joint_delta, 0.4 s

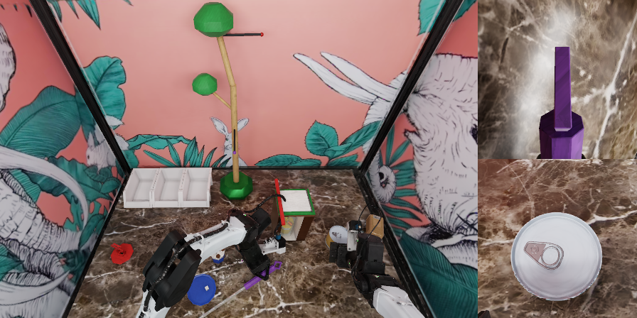R joints -6 65 25 -3 2 -1, 311 -341 85, 73 -11 -68, -12 -99 4, 90. L joints -44 127 96 -60 33 18, 232 -56 47, -39 -39 -83, -77 -36 53, 18. Camera -48 15 882, 70 1 -71, 0 -100 -1

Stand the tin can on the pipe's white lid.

R494502489521479506501 L500529482500524503482
